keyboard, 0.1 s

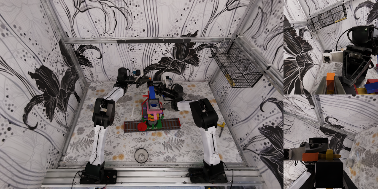R 66 687 651, -89 -16 43, -2 95 32, 40. L 42 641 668, 100 0 9, 8 35 -93, 12. Camera 897, -1 77 64, 100 1 0

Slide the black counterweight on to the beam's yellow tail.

R> x40 L> x12
